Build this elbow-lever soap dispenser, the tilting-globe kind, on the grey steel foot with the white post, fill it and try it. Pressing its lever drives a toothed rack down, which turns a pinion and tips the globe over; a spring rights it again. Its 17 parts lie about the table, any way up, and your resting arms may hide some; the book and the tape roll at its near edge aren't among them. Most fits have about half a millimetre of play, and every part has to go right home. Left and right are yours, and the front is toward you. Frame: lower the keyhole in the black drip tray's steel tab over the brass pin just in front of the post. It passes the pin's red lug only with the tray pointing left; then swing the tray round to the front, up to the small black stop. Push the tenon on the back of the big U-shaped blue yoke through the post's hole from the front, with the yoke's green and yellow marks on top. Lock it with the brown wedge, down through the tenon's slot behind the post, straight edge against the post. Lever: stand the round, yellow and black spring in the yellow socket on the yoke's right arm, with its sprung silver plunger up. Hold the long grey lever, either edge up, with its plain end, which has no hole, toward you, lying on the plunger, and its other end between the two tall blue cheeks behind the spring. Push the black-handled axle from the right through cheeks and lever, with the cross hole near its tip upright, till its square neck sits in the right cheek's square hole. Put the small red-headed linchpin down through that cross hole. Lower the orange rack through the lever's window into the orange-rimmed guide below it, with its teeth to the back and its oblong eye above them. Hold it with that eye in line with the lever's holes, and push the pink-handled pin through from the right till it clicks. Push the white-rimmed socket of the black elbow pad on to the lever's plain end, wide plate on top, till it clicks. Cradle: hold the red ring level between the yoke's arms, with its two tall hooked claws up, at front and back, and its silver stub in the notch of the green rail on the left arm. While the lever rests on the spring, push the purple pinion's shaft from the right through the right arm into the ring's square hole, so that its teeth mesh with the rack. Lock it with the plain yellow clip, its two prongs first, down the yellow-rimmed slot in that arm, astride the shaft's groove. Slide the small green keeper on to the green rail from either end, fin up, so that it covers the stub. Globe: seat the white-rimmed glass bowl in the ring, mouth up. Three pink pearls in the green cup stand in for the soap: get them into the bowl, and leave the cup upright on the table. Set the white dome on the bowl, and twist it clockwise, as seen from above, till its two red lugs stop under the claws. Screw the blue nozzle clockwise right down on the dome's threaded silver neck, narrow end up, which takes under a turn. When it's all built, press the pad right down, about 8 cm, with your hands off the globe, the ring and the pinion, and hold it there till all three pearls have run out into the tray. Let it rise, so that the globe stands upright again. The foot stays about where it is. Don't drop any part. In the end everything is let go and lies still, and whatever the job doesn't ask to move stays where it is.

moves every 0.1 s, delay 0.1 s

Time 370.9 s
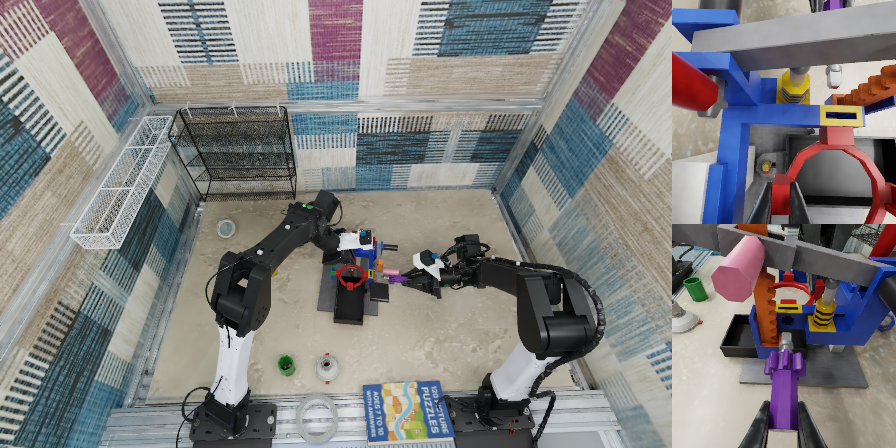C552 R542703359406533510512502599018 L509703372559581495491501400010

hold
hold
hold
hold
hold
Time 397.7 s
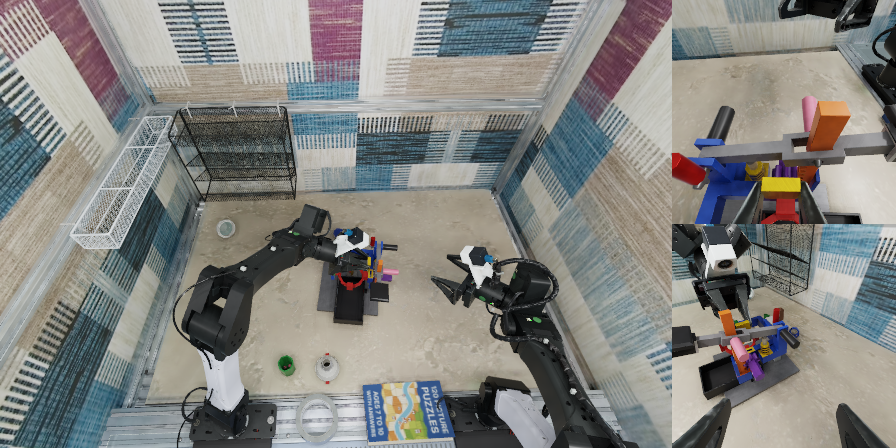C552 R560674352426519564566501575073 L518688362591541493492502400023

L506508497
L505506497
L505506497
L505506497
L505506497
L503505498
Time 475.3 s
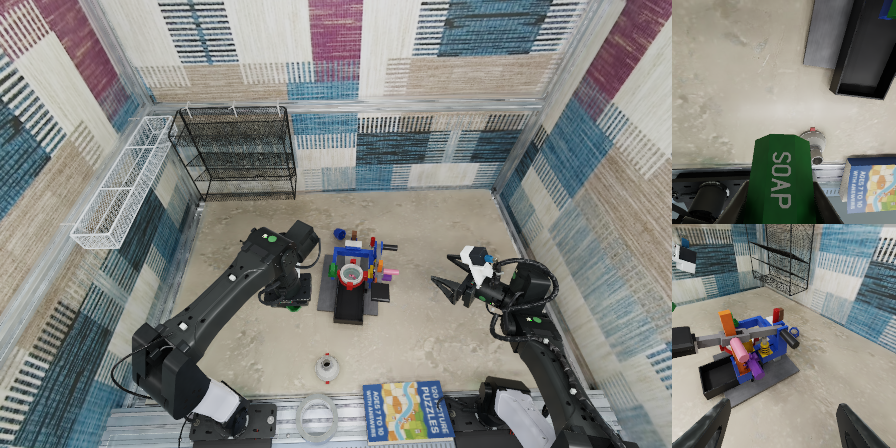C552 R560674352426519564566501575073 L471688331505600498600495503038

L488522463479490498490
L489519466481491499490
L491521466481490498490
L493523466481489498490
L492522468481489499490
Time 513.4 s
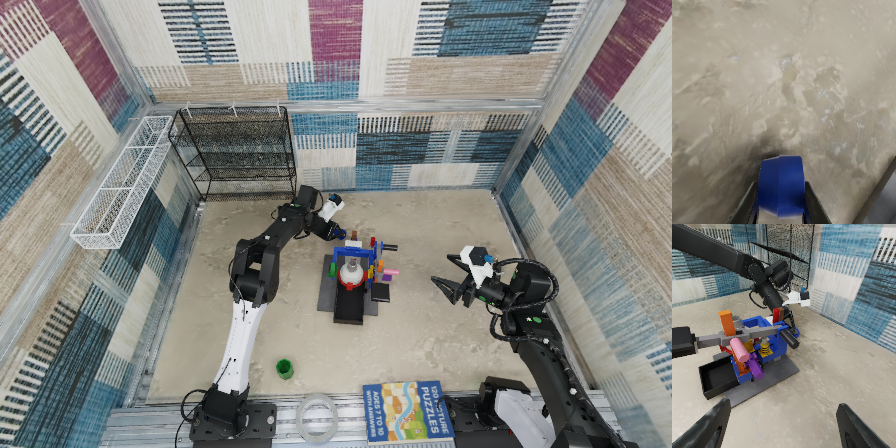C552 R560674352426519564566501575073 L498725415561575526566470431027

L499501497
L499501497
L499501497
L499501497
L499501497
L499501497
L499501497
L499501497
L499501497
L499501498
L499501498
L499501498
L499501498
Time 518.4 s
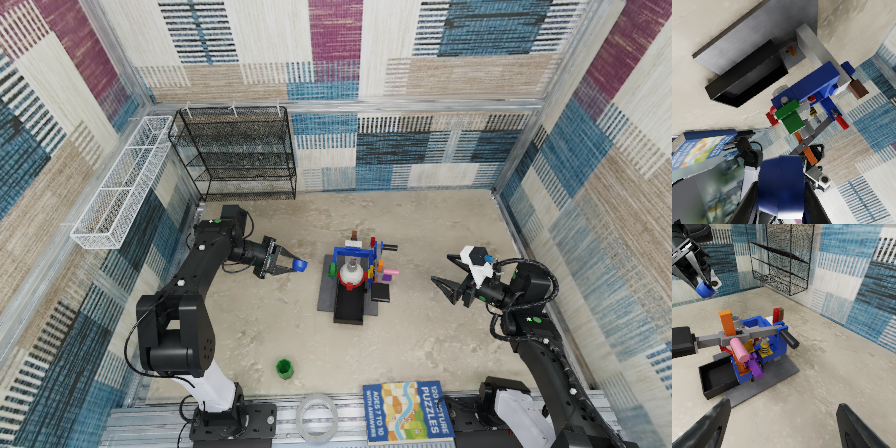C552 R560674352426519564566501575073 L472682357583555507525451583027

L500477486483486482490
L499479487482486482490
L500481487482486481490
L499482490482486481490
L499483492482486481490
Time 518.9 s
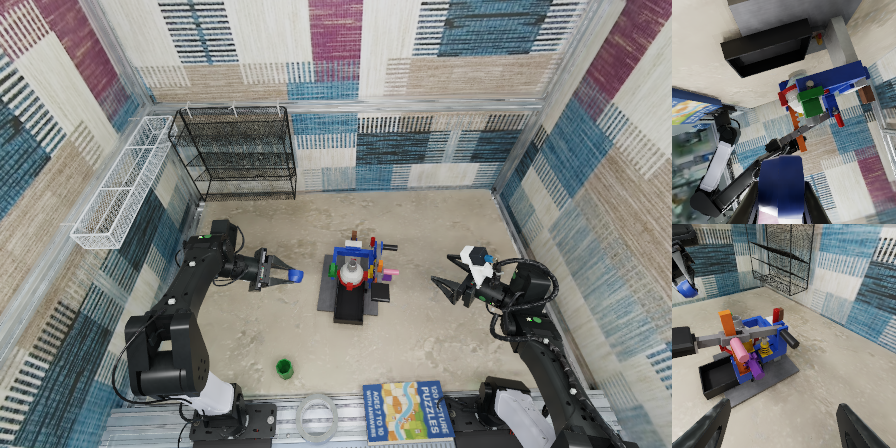C552 R560674352426519564566501575073 L470681349587548508507471596027

L499486497483487481490
L498488500483487481490
L497496509483487481490
L495502517483487481490
L494508522484488481490
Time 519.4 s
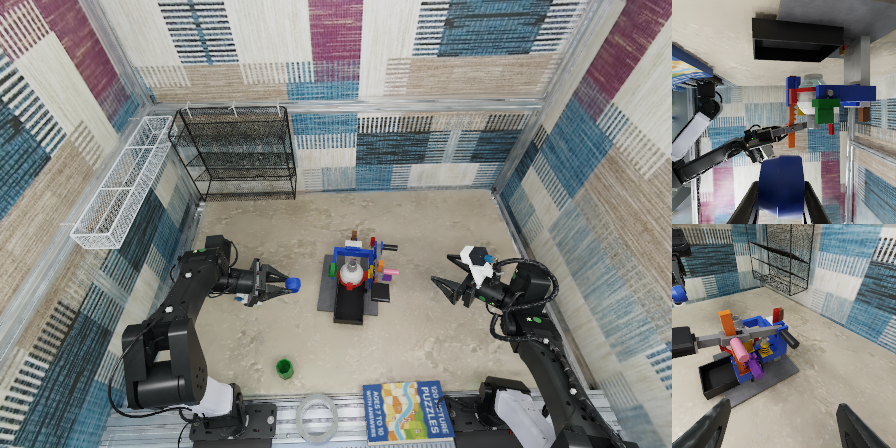C552 R560674352426519564566501575073 L468684345591539511487501599027

L493513525484488481490
L495505521490491484490
L498494517497494487490
L499486515502496489490
L499485512503497490490
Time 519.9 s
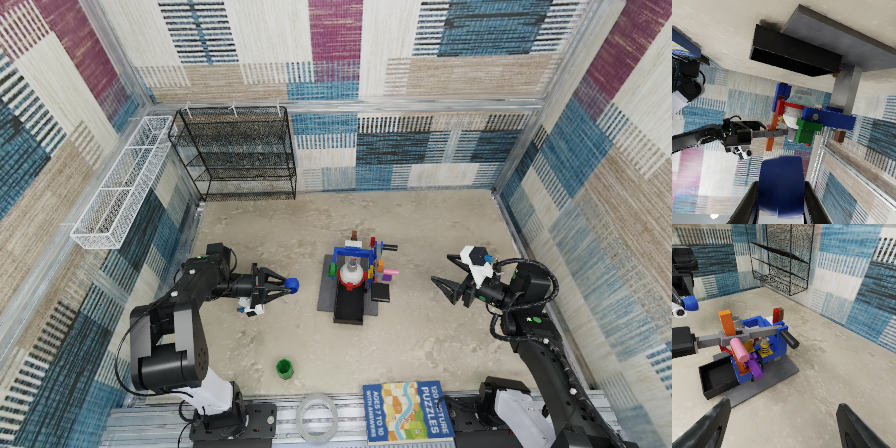C552 R560674352426519564566501575073 L467691349593534514479519596027

R492489506503500495481 L499486511503498491490
R484478511507500490481 L499487510503498491490
R484474513508500489490 L500488509503498492490
R484472515510502488500 L500489508503499493490
R485474515510504486500 L501491505502499495490
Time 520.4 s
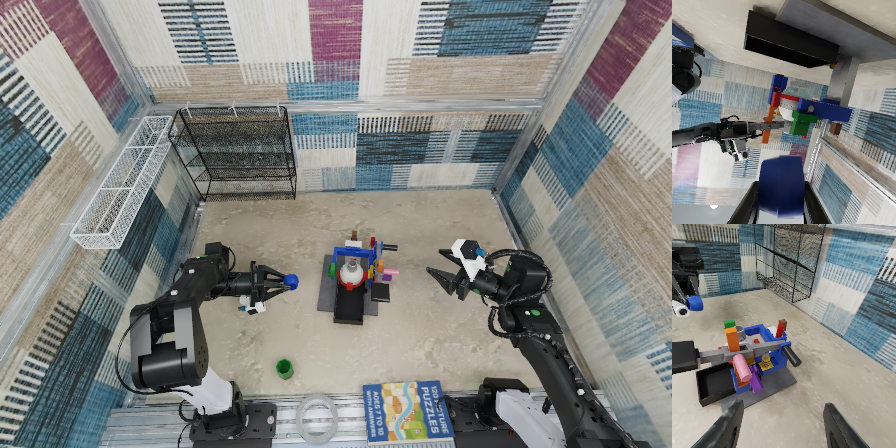C552 R555666355426520564563489577055 L467689351595528516478518596027

R483475513509504487500 L500494503501500497490
R483470512511504486500 L500496502
R483470511512505486500 L500498501
R483471510511505486500
R481471510513505486500
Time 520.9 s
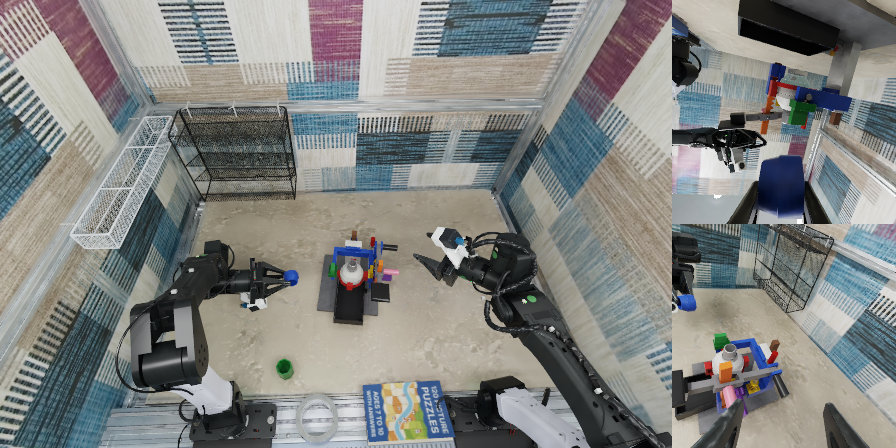C552 R544654357428522565558468575055 L467687352595525517478518596027

R479471511514506486500
R480475511513506487500
R476479513514506488500
R474481516515507488500
R471482516516506489500
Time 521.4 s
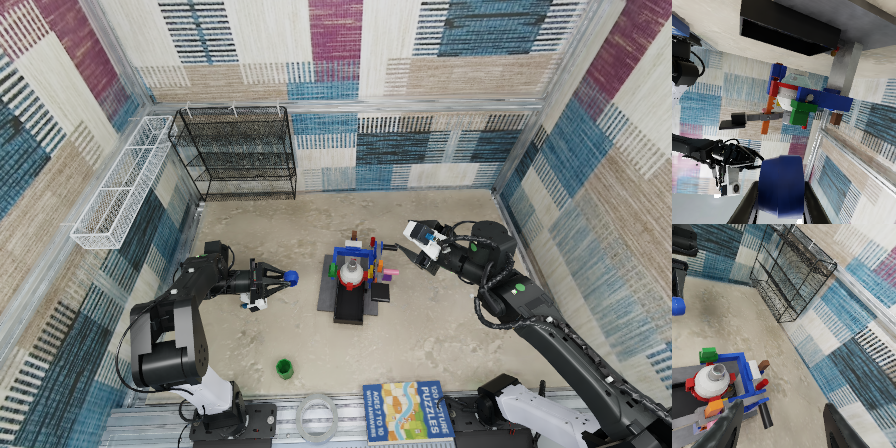C552 R531647358431524568550449570055 L467687351595525517479518596027

R469483517517507491500
R467483517519507493500
R464483516519507495500
R477481514516507498500
R477482512516507500500
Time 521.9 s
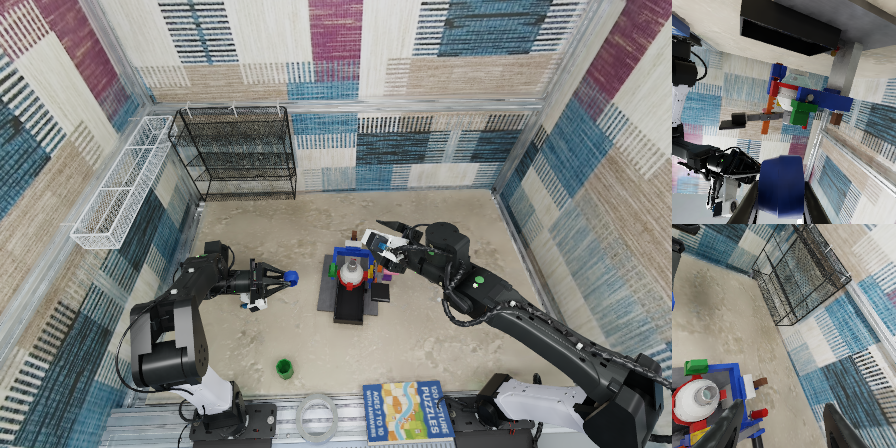C552 R516650361434526570541435563055 L467687351595525517479518596027

R475483510516506501500
R465489508516505500500
R463498505515505500500
R466500504515506500500
R472497502514506502500
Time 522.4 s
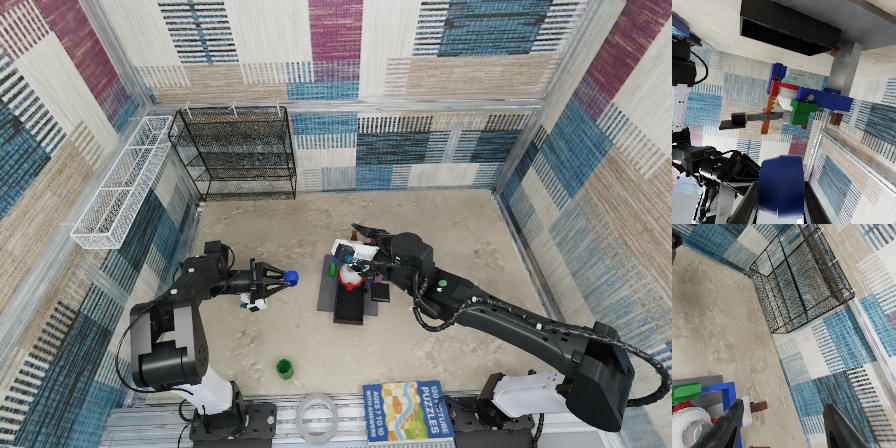C552 R502655362436522574537425554055 L467687351595525517479518596027

R475502499513506502500
R475509497512506502500
R478509496511505502500
R479512493510505502500
R480512491510506503500
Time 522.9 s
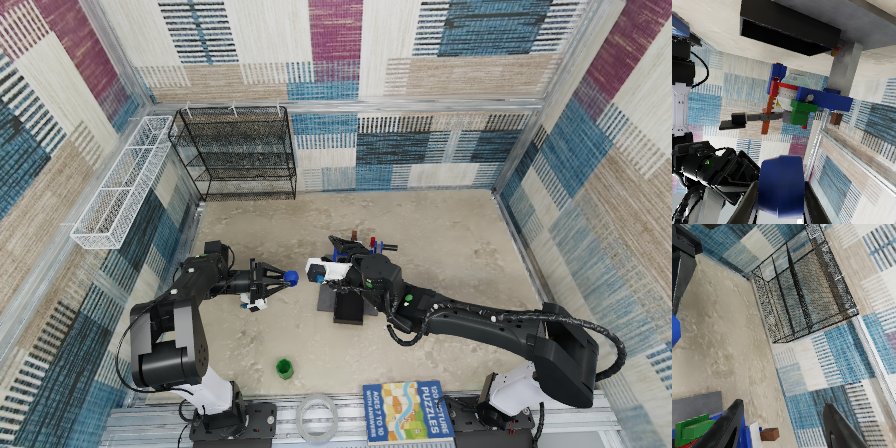C552 R490663359438517576534418546055 L467687351595525517479518596027

R483508490510505504500
R483512487509505503500
R485513486509506503500
R487509487509506504500
R488514484508506503500
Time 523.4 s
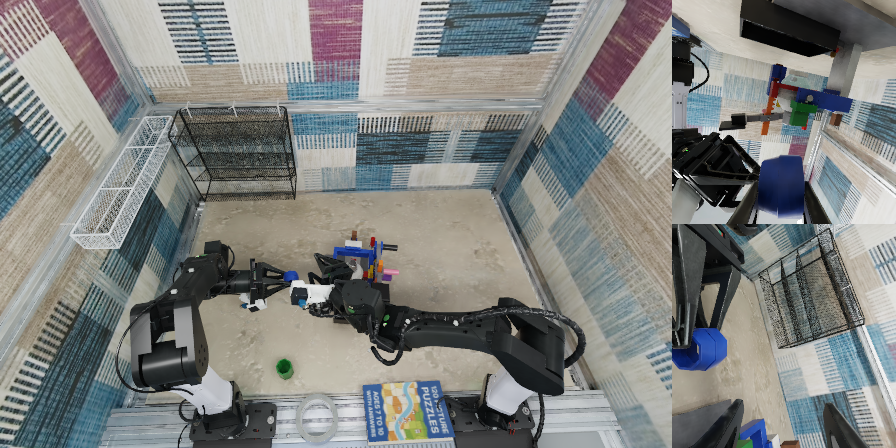C552 R481672352439512578531413538055 L467687351595525517478518596027

R490516483508506503500
R492512484507506504500
R494512485507505503500
R497509488506505504500
R498507489506505504500
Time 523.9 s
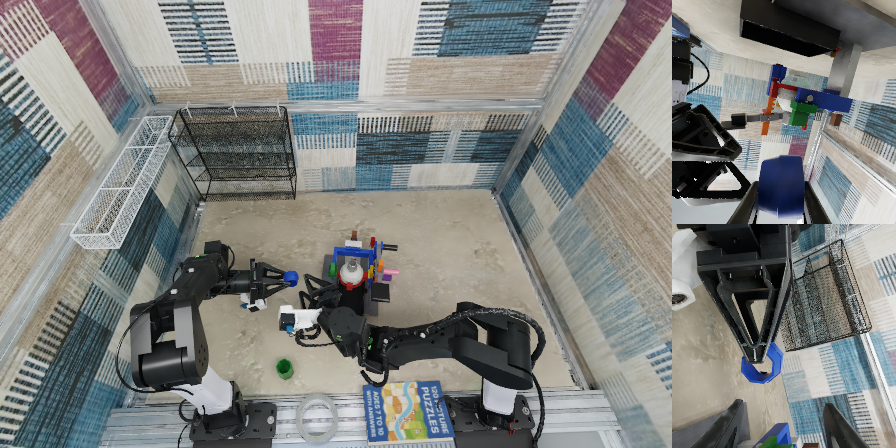C552 R475683344440508580529410531055 L467687351595525517478518596027

R499507490505505504500
R500505491504504504500
R500501498503504504500
R499499503502504504500
R498498506502503504500
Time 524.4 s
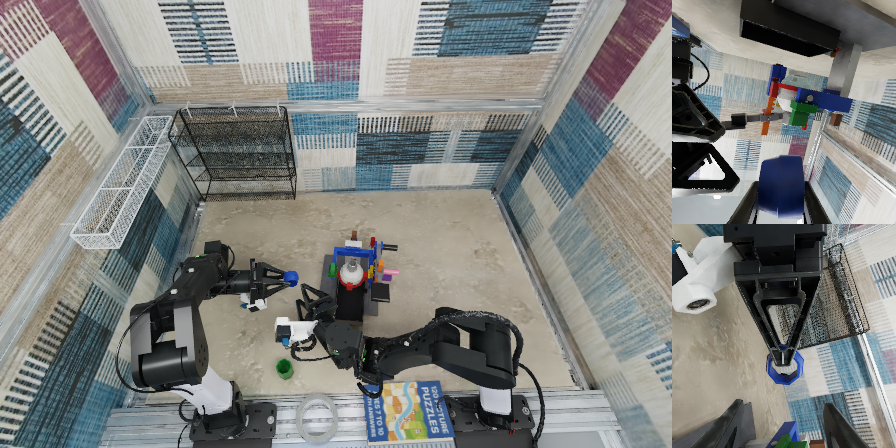C552 R473687342442505581530408527055 L467687351595525517478518596027

R496497507502503504500
R495494509502503504500
R494493509502502505500
R496493507501502505500
R498493506501502504500
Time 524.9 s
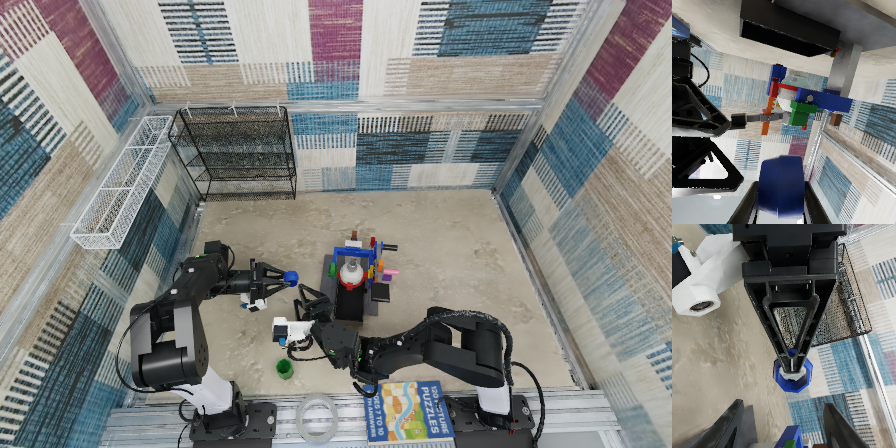C552 R471688343442505582530408526055 L467687351595525517478518596027

R499493503501502504500
R499493503501501504500
R499494503501501504500
R499494503501502504500
R499494503501501503500
R500495502
R502497502
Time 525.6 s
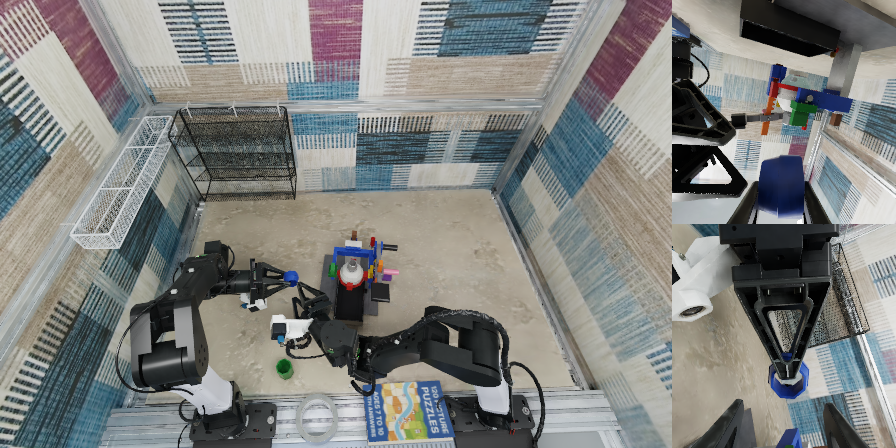C552 R471687343443503582532409526055 L467687351595525517478518596027

R501498501
hold
hold
hold
R497501508500501501512
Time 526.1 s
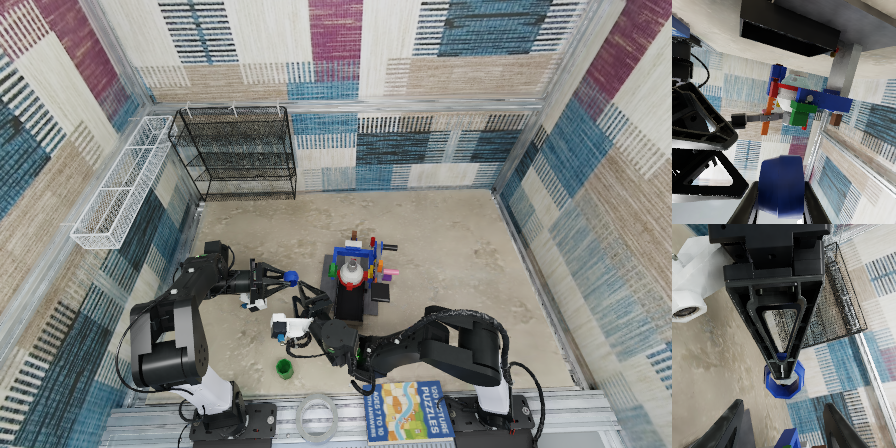C552 R471686344443502582533409525055 L467687351595525517478518596027

R495502515500502501512
R493504519500502501507
R495505513
R496504504
R497502499
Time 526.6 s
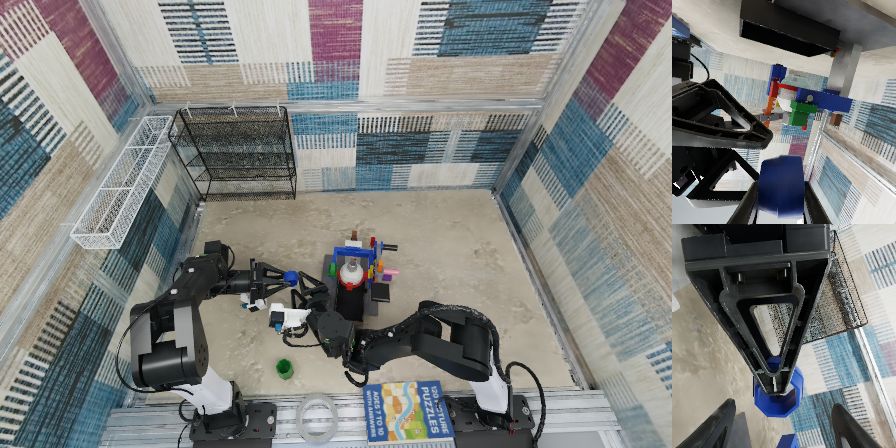C552 R470687350447501585535409523067 L467687351595525517478518596027

R494502501
R492501504
R491502506
R493504503
R495506504
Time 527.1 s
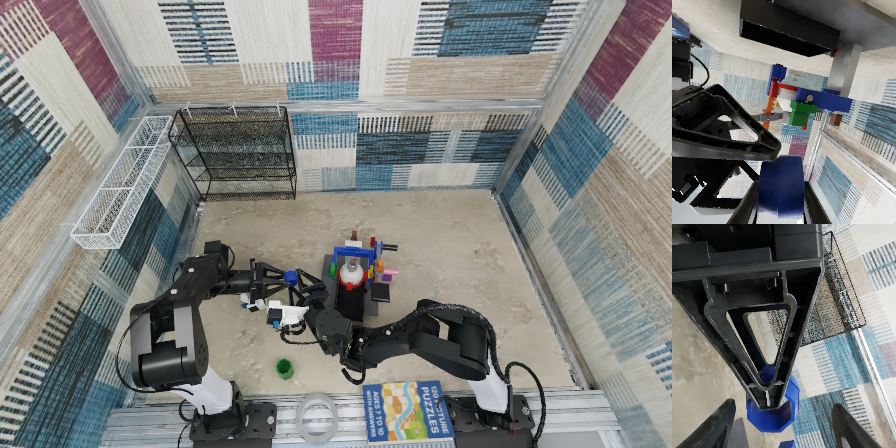C552 R469685351447500585537410523067 L467687351595525517478518596027

R494507505499499497500
R493507506499498497500
R493507506499498497500
R495508503499498497500
R496508501499498497500
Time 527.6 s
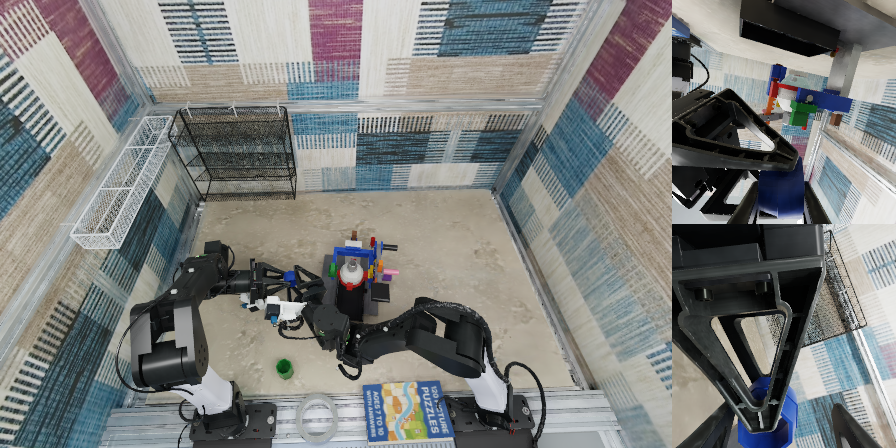C552 R467685354447499585537410522067 L467687351595525517478518596027

R496508499499498497500
R497507499499498497500
R497507499499498497500
R497507499499498497500
R498506499499499497500
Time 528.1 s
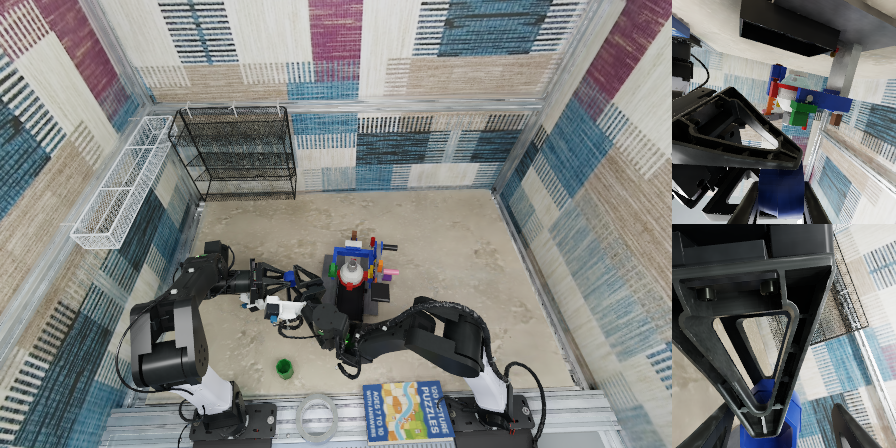C552 R467686354446500584536410523067 L467687351595525517478518596027

R498505499
R499502500
hold
hold
hold
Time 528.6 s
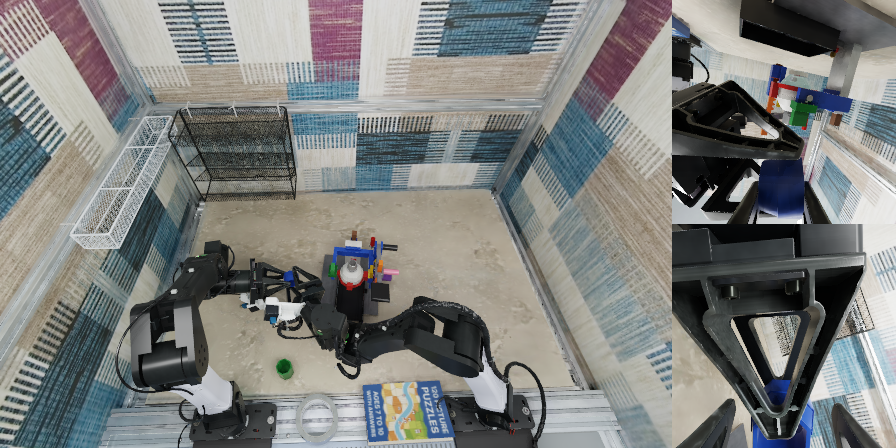C552 R466687354446502584534409524067 L467687351595525517478518596027

hold
R500499500500500501460
R500499500500500501460
R500499500500500501460
R501499500500500501464
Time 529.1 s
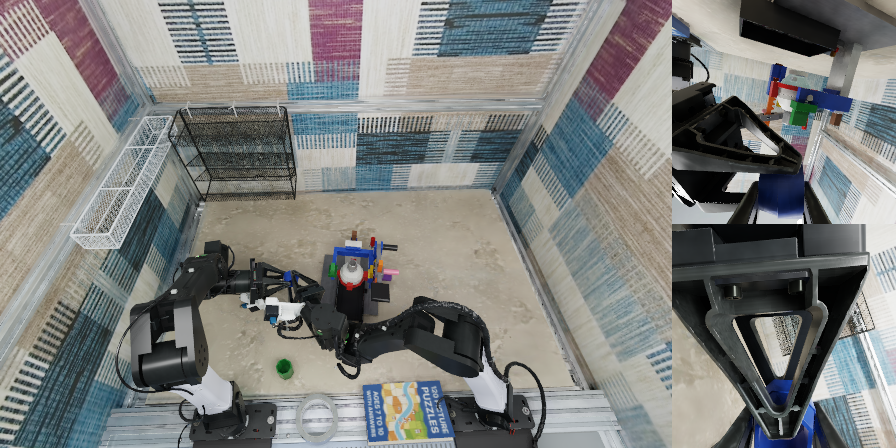C552 R466688354446502584534409524037 L467687351595525517478518596027

R501499500500500501464
R500499500500500501464
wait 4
L500500500500500500525
L500500500500500500525
L500500500500500500522
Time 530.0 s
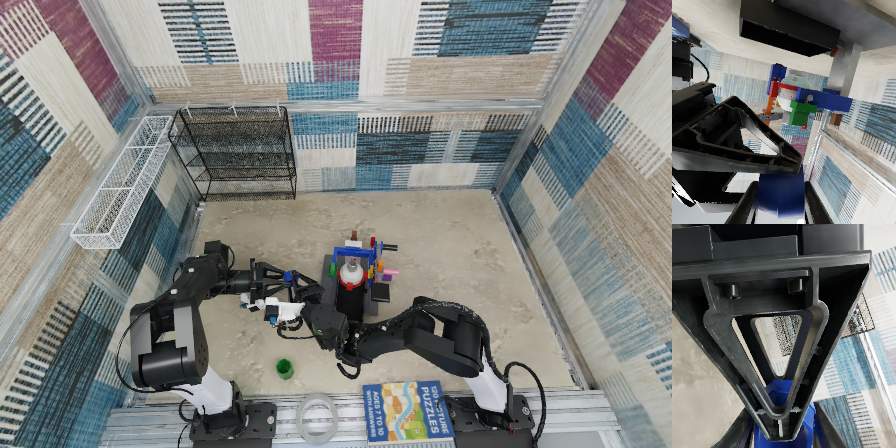C552 R466687354446502584534409524037 L467687351595525517478518596039

hold
hold
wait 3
L492498499
L486496497
L482496496
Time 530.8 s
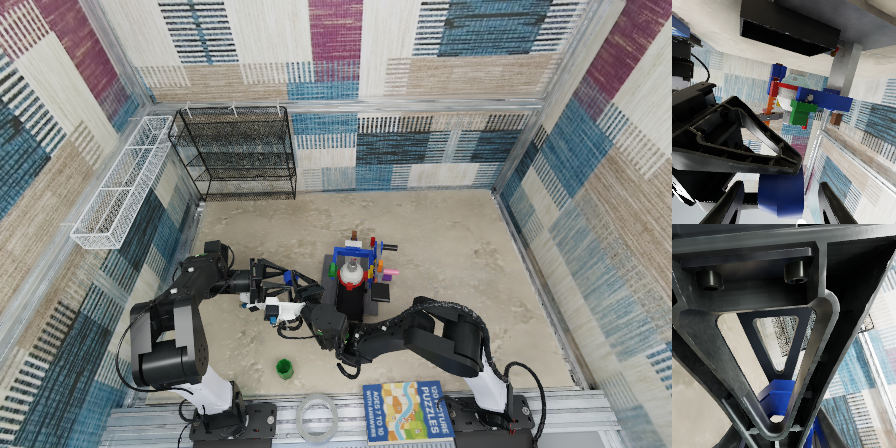C552 R466687354446501584535409524037 L466687352595525517478518596050

L488497493
L492498490
L493498491
L491498493
L490498493
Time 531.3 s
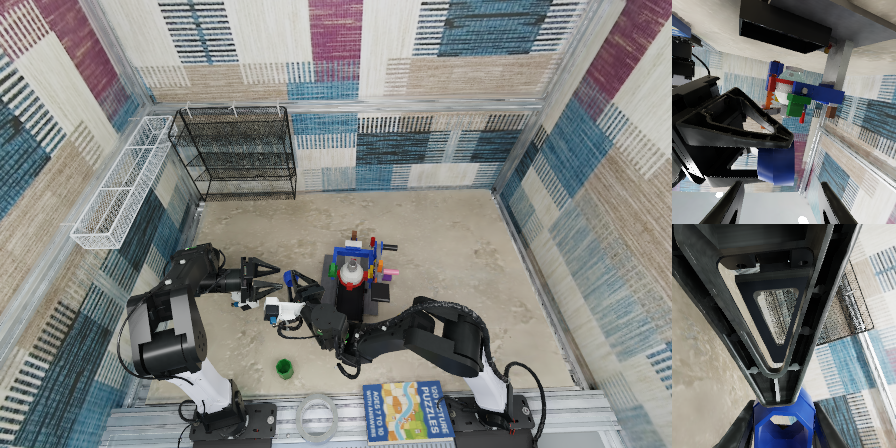C552 R466687354446501584535409524037 L460685352595525517478517596050

L491498492
L491498493
L493499493
L496499493
L498500494
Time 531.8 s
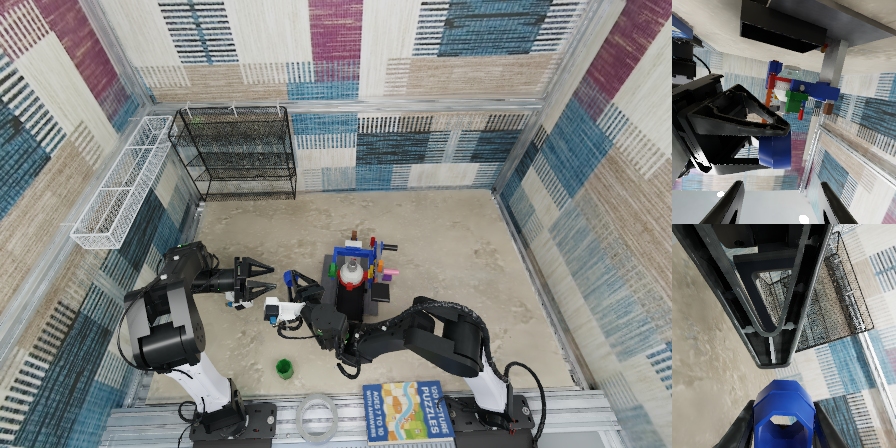C552 R466687354446501584535409524037 L457685351595525517478516596050

L499500495
L499500496
L499500496497499500500
L499501497
L500501498
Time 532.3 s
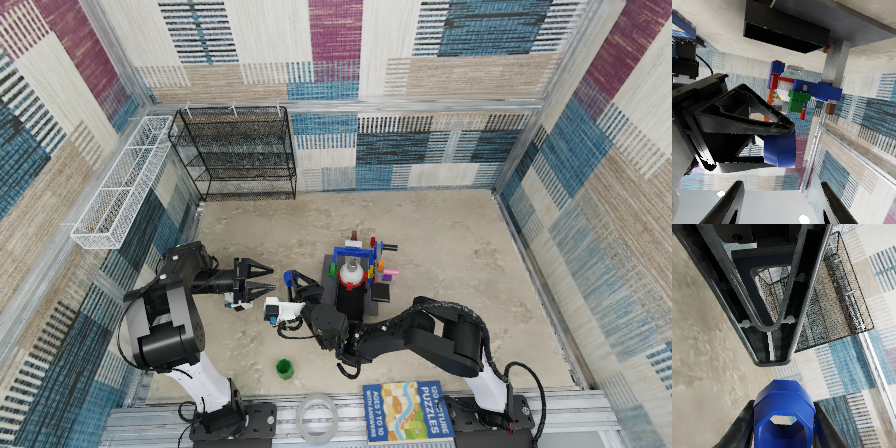C552 R466687354446501584535409524037 L457684350595525517479516596050

L500500497
L500500498
L501500498
L501500498
L501500498
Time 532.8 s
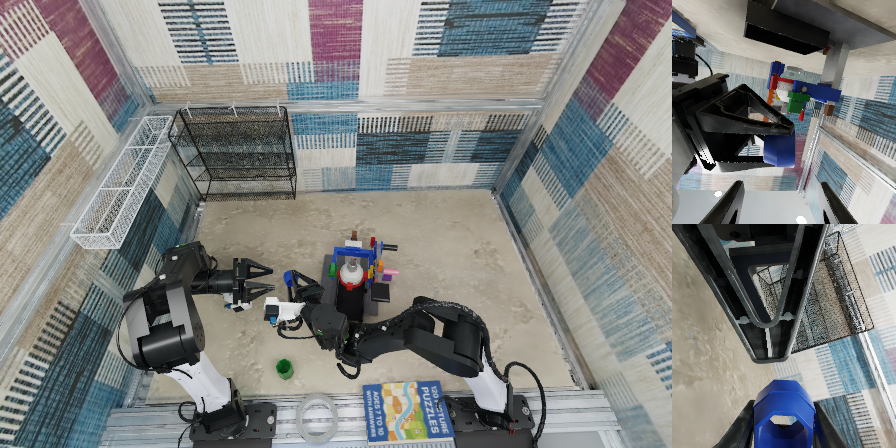C552 R466687354446501584535409524037 L457685350595525517478518596050

hold
hold
hold
hold
hold
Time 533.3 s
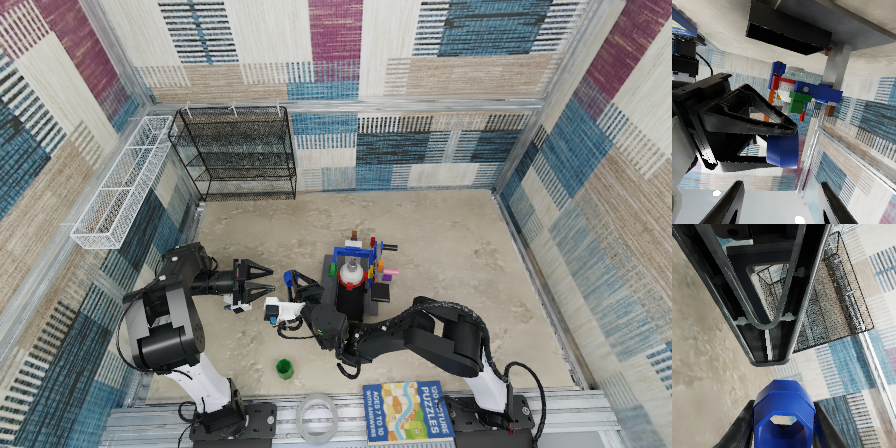C552 R466687354446501584535409524037 L457684350595525517478519596050

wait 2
L497489505507502504500
L494477509514504509500
L491466512520505513523
L490459512523505515523
L491463506521505515512
L491468503520506516500
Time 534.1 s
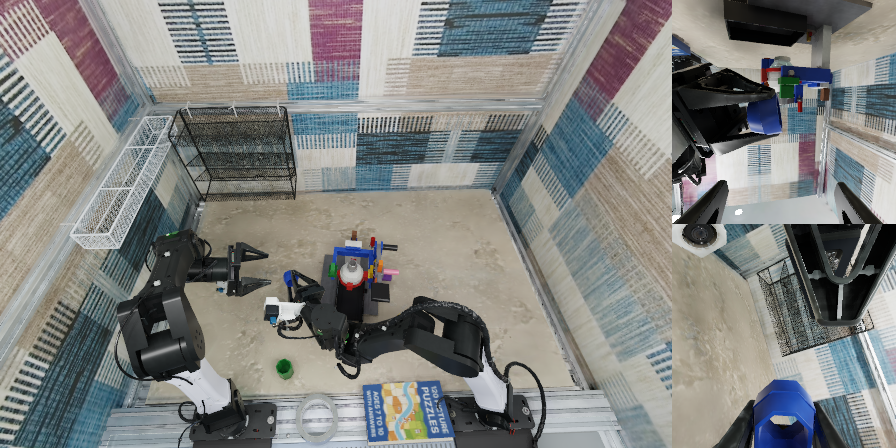C552 R466687354446501584535409524037 L455673354592534520481493598073

L490477500519506517500
L490483498519506518500
L489490496519507519500
L488493496520507520500
L486496497520508521500
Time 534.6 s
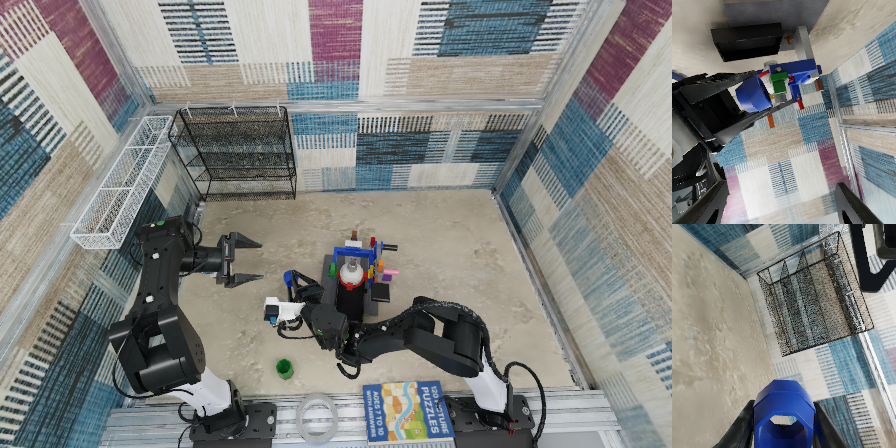C552 R466687354446501584535409524037 L452668353586546522491472595073

L485498497521508521500
L484500499522508522500
L483501501522509523500
L481504502522509524500
L480506502521509525500
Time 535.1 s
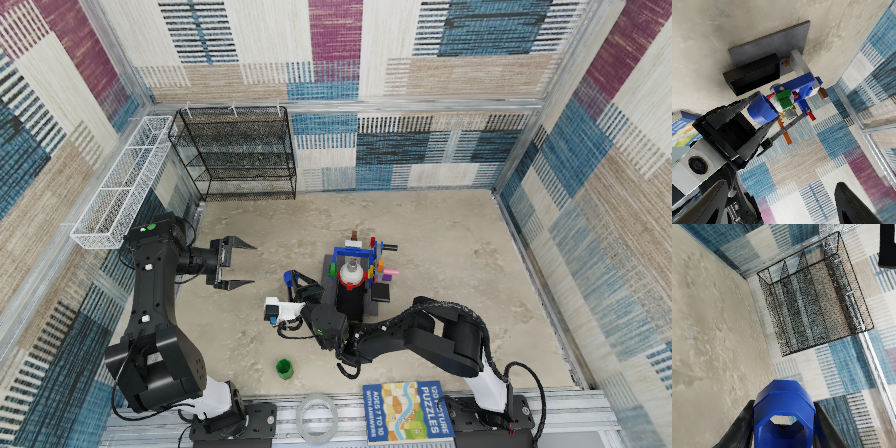C552 R466687354446501584535409524037 L448667350575560527508452587073

L478508502520509525500
L478509502519509525500
L476510503518509526500
L475510505518509527500
L474509505518509527500
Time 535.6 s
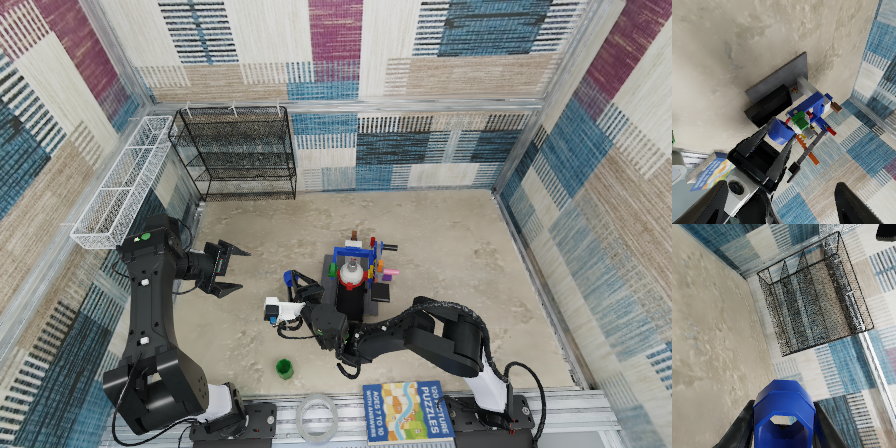C552 R466687354446501584535409524037 L442670347559574533532441574073

L472508506518509528500
L471507507518509528500
L470506508517509529500
L469505508517509530500
L467503508516509530500
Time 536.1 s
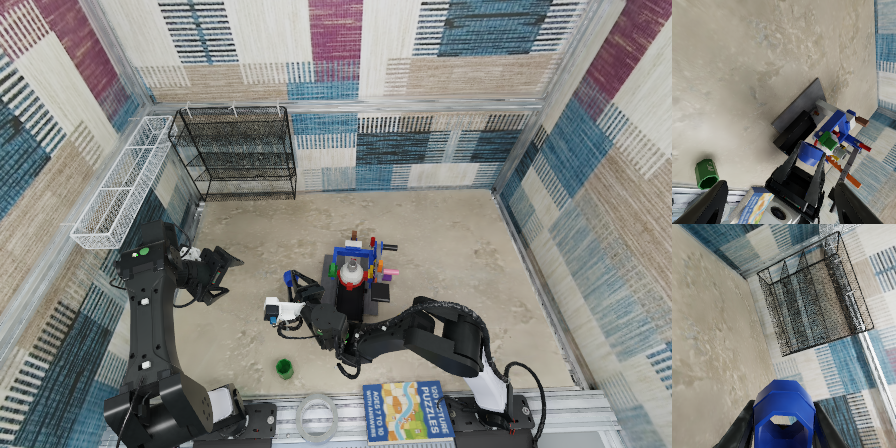C552 R466687354446501584535409524037 L435674345542582540553442563073

L466501509515509531500
L465499510515509531500
L464498510514508532500
L463497509514508532500
L463493509513507533500
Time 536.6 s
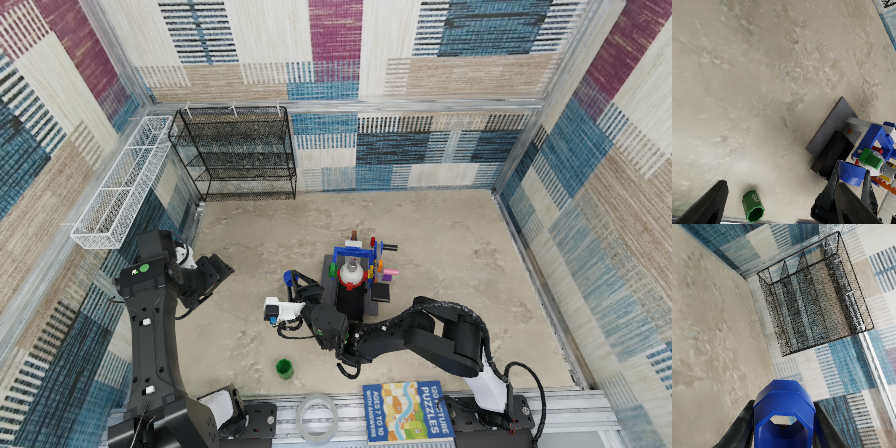C552 R466687354446501584535409524037 L426677343520586547574455550073

L462491509513507534500
L461489508512506534500
L460487508511506534500
L460484507510505535500
L460482507509504535500
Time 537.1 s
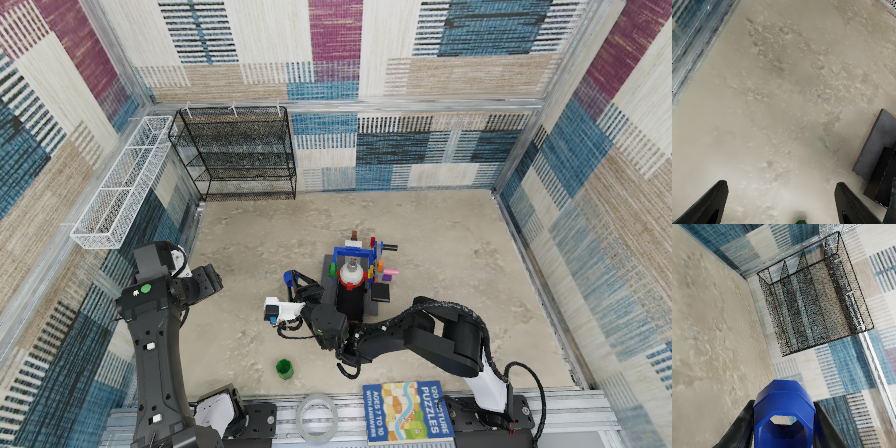C552 R466687354446501584535409524037 L415677341493584554589481541073

L468483509508503527500
L476484511507502520500
L482485513506501513500
L486487513506501510500
R494488505497500501490 L488487513506501508500
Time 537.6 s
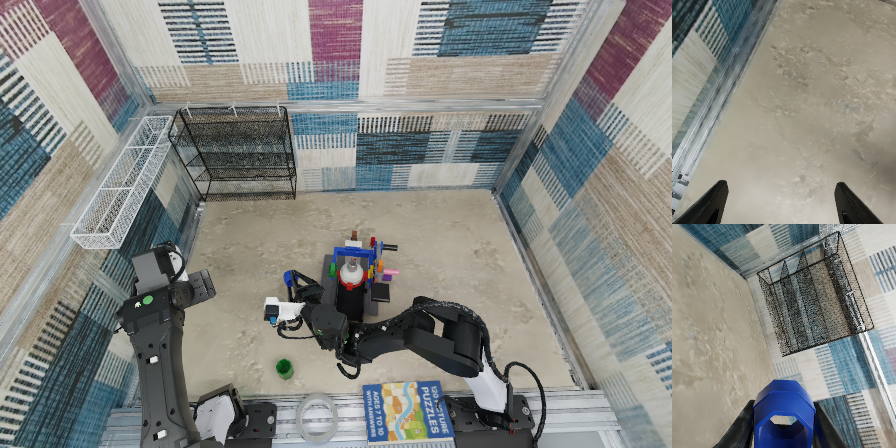C552 R466687354446501584535409524037 L410676340481581556593495538073

R488475511493500502490 L489488513506500508500
R484468513491500503490 L490489512506500506500
R488459514488500504490 L493491510505500504500
R493455513486501504490 L496494507503500502500
R496454511486501504490 L498497504
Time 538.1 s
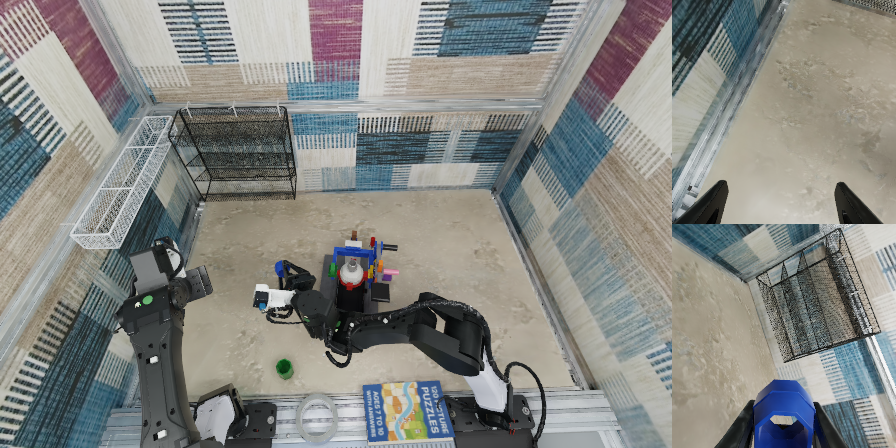C552 R461681359446507584537413531037 L408674342477577560593499537073

R501459511483502506490 L499499502
R505471511479503506490
R510484511475504506490
R514489510474505507490
R517494508474507508490
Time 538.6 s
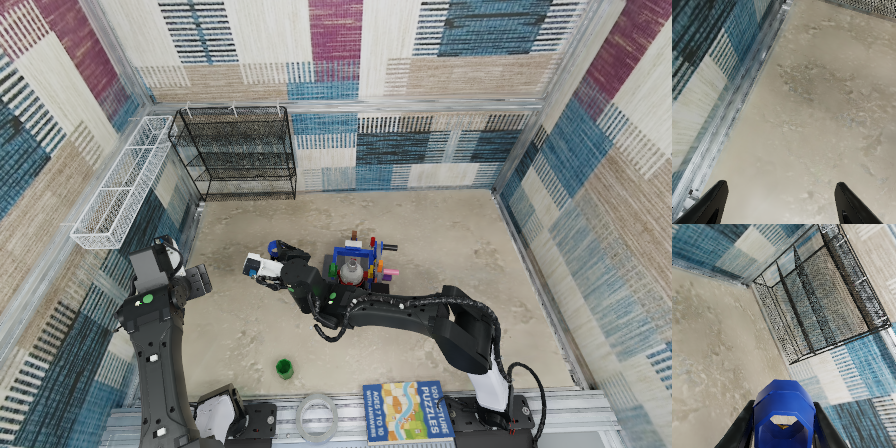C552 R458669365448521583546425547037 L407673343476576560593500537073

R519496506474508508490
R521496504474509508490
R522498503475510508490
R524503501475511508490
R525507500475512507490
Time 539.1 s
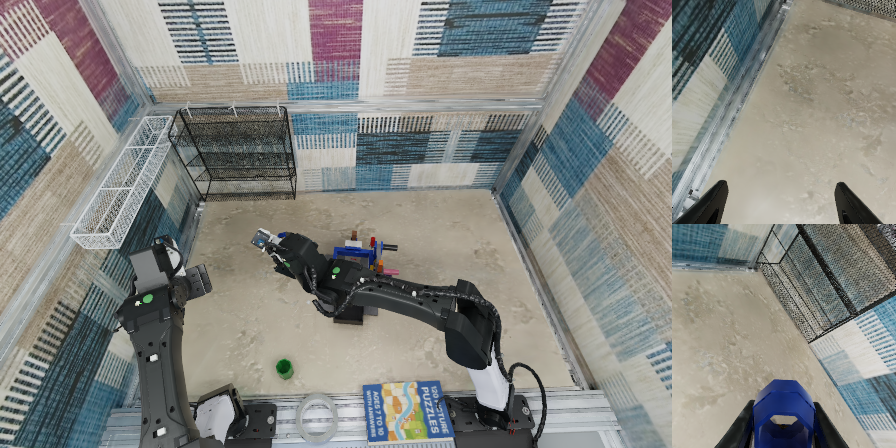C552 R464668370454540580559446560037 L407673343476576560593500537073

R525510499475514506490
R526511498476514506490
R526515497476515505490
R528522496476516503490
R528522495476517503490
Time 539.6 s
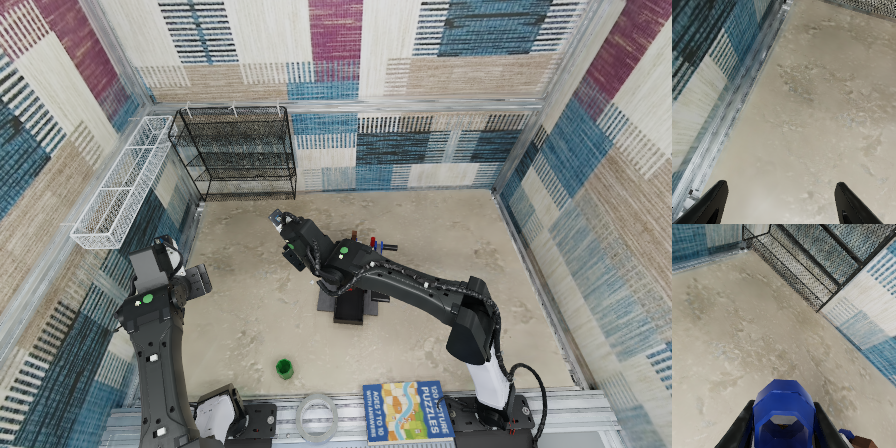C552 R473669372463557573575472560037 L407673343476576560593500537073

R529520493477518503490
R531518491477518503490
R532516490478519502490
R534516489479519502490
R534516488479520501490
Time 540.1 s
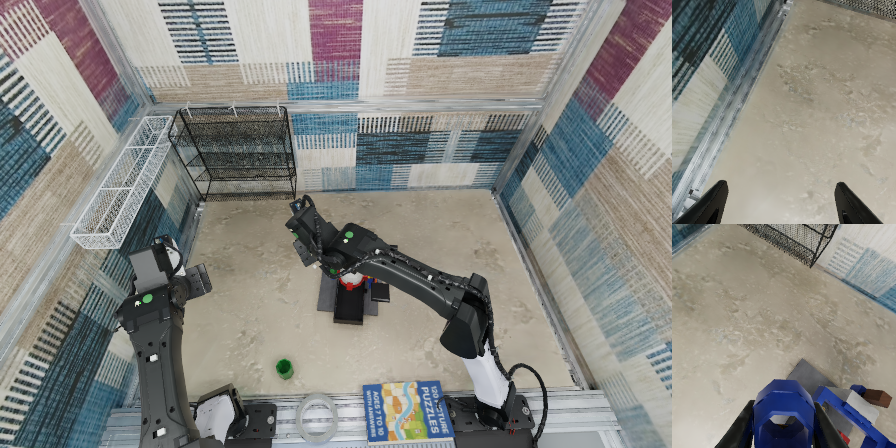C552 R482672372473571565589492545037 L407673343476576560593500537073

R536516486479521500490
R535513485480521500490
R537513483480522499490
R538513481481522498490
R539513481481522498490
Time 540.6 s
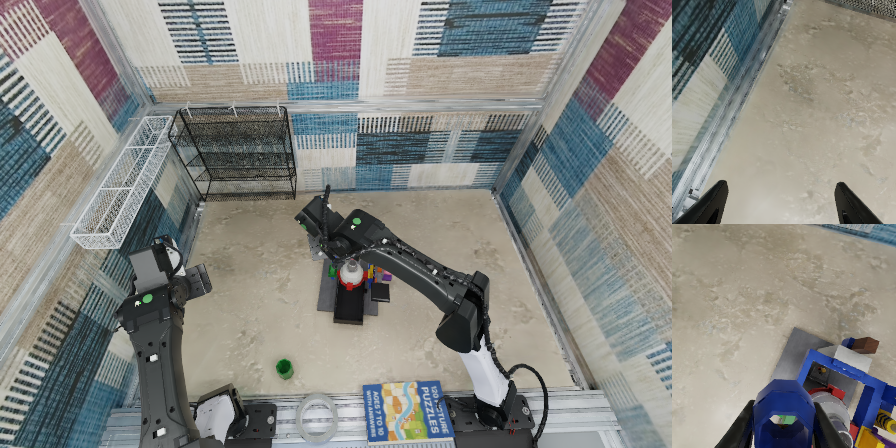C552 R491674370484582555597503524037 L407673343476576560593500537073

R540513479481523497490
R538512479483522497490
R534511480485520496490
R530511480486517496490
R523508484490511496490
